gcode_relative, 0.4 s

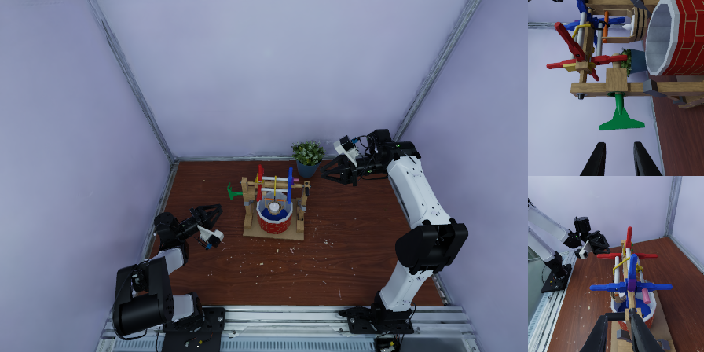R 356 -125 349, 3 96 -27, 98 -8 -18, 25. L 316 236 196, 62 -78 -3, -2 2 -100, 28. Camera -104 50 895, 64 3 -77, 1 -100 -3

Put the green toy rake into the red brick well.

T1 G91 G1 X0.0 Y0.0 Z0.0 A0.0 B0.0 C0.0 S25.8
T2 G91 G1 X0.3 Y0.6 Z0.2 A-0.1 B-0.2 C-0.1 S28.2
